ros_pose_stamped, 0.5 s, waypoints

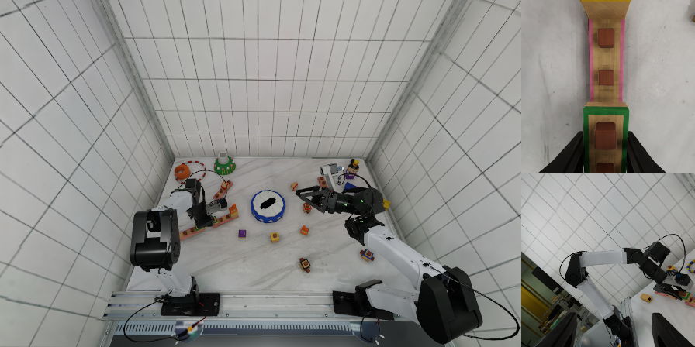R 243 -68 355, 11 98 16, 71 4 -71, 62. L 311 283 48, 12 -23 -97, -89 -46 0, 31. Camera -129 61 893, 65 0 -76, 0 -100 0
right_pose: {position: {x: 0.2431, y: -0.0682, z: 0.3554}, orientation: {x: -0.613, y: -0.209, z: -0.327, w: 0.689}}
right_gripper: {position: 0.0622}
left_pose: {position: {x: 0.3109, y: 0.2833, z: 0.0480}, orientation: {x: 0.846, y: -0.516, z: 0.112, w: 0.066}}
left_gripper: {position: 0.0310}

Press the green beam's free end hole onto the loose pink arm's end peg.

right_pose: {position: {x: 0.2430, y: -0.0681, z: 0.3555}, orientation: {x: -0.613, y: -0.209, z: -0.327, w: 0.689}}
right_gripper: {position: 0.0625}
left_pose: {position: {x: 0.3121, y: 0.2813, z: 0.0456}, orientation: {x: 0.847, y: -0.515, z: 0.112, w: 0.065}}
left_gripper: {position: 0.0000}
